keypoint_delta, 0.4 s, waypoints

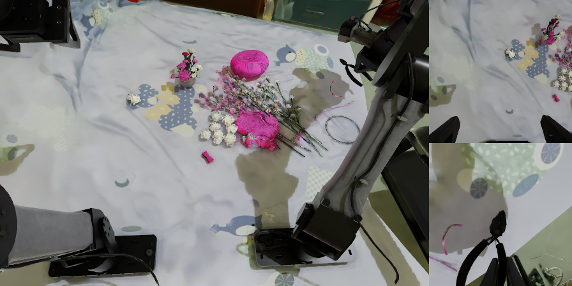R 425 492 561, -6 95 30, 66 -19 73, 11. L -261 258 340, 0 90 44, 100 -3 6, 92. Camera 562, 2 85 52, 100 -2 0

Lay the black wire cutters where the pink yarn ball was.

R500547510491498494481504485 L500500500
